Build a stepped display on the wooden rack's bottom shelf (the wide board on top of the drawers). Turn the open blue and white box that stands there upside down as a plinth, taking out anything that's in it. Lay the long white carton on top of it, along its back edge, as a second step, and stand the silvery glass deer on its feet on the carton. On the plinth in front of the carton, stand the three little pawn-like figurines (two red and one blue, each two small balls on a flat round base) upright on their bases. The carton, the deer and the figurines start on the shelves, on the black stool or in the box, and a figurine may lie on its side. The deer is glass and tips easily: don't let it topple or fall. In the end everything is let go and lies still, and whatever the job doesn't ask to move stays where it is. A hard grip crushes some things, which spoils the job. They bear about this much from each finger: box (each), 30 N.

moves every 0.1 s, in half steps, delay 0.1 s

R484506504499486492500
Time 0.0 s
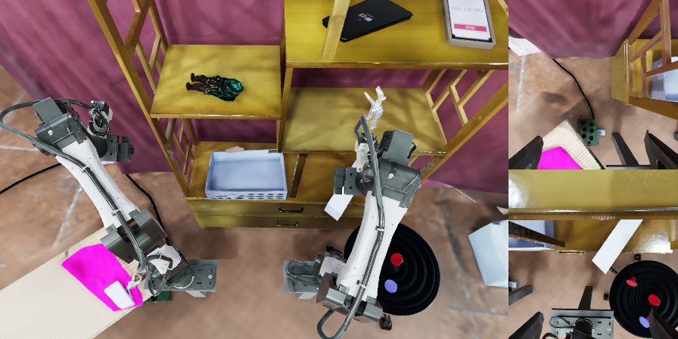C560 R561673343501589545600501496092 L400670369502587550600500496092

R469512507496472486500
R459516509498464480500
R459514509499462476500
R460514504501462474495
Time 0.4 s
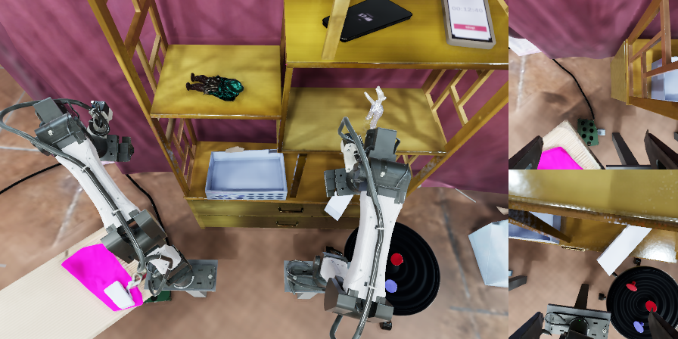C560 R554675344499590543599495512092 L400670369502587550600500496092

R460514504503462474495
R460516504503462474494
R460516504505462473495
R458520505507462473494
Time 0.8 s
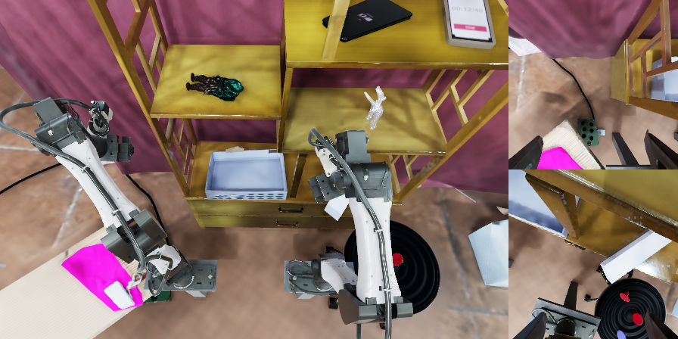C560 R545679345499591542592484536084 L400670369502587550600500496092

R456522505507462473495
R452528505507462473494
R449532508509464473494
R447540514509468475494
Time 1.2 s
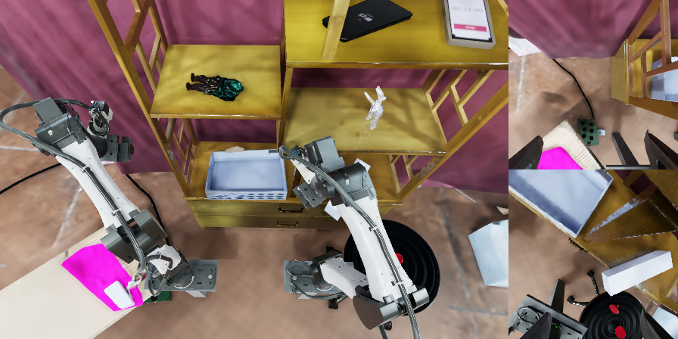C560 R535684345499590544577473557076 L400670369502587550600500496092

R450542522508472477494
R458540523506478479495
R455542529506478479494
R451542534506476481494
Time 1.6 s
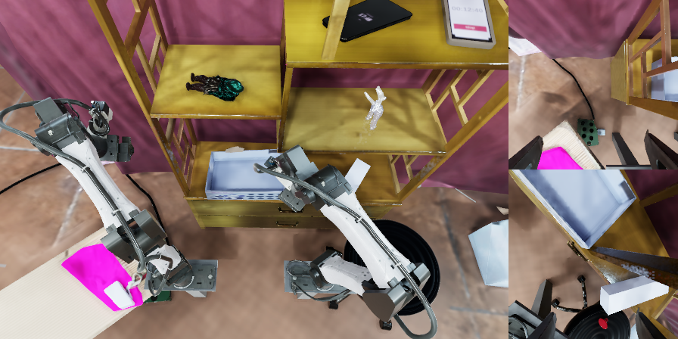C560 R525691348500589546563464569067 L400670369502587550600500496092

R449542534506476479495
R447544534506474477494
R445544534506472477494
R447542534506474479495
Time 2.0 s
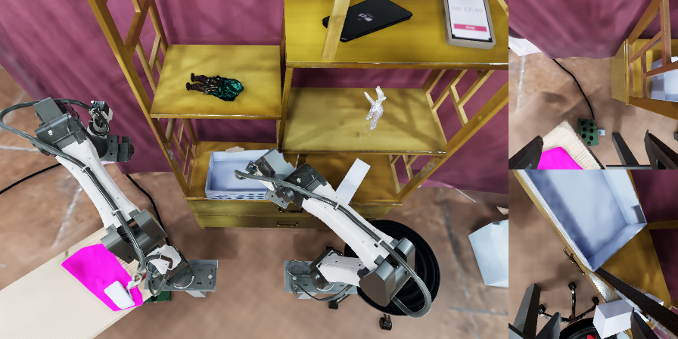C560 R515699354500587549549457576058 L400670369502587550600500496092

R447544530506472479500
R445546530508472477500
R447546526508472477500
R448550524506472477500
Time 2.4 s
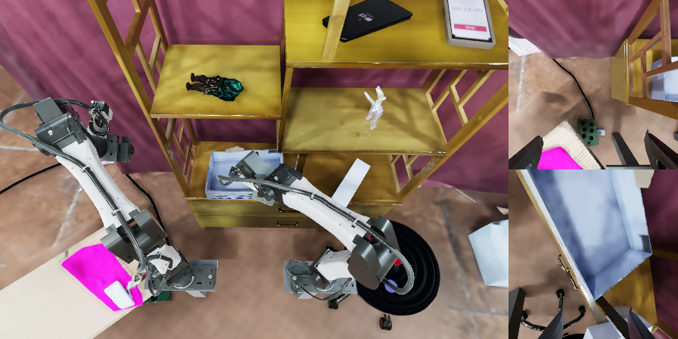C560 R504707359500586551533452581055 L400670369502587550600500496092

R450550524508472477500
R452550521508472477500
R469536513504480481500
R479532508504484483500
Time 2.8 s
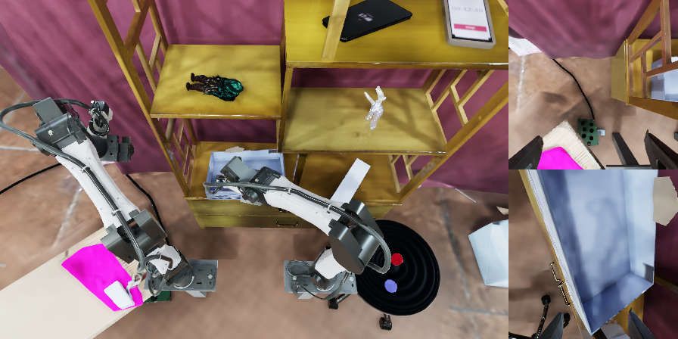C560 R495715363501585553517447583055 L400670369502587550600500496092

R481528508505486489500
R481532506505486489500
R484532504503488490500
R486526504503490490500
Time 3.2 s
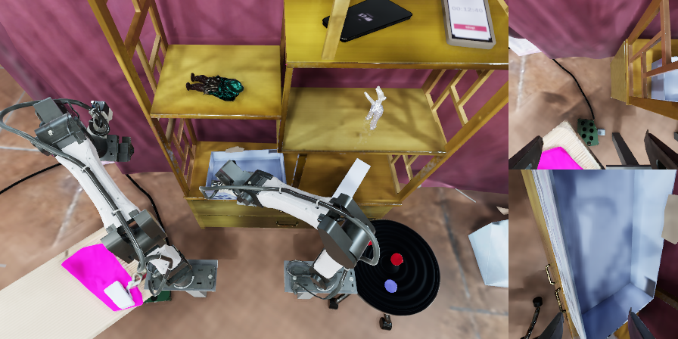C560 R491720364500584555509445583055 L400670369502587550600500496092

R490522503503492492500
R490518503503494492500
R492518503503494492500
R490518503503494494500
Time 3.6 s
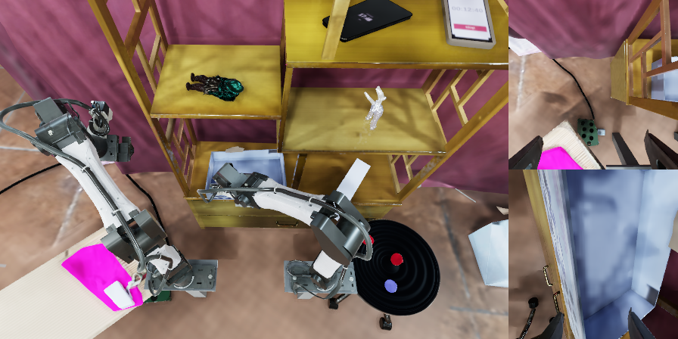C560 R490723365501583555505445583055 L400670369502587550600500496092

R490516503503494494500
R494512501501496494500
R496508500502498496500
R498504500
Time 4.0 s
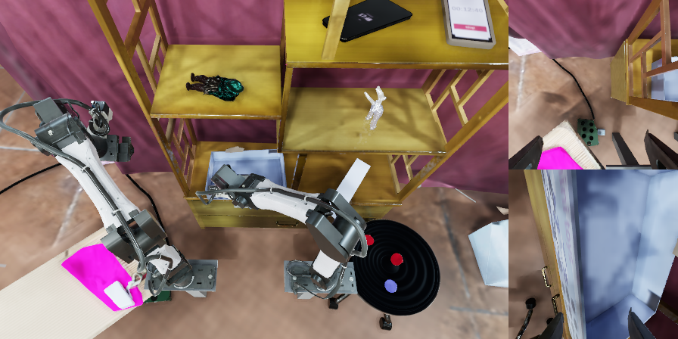C560 R489725365501583555502445583055 L400670369502587550600500496092

hold
R498504500
R498502500
hold
hold
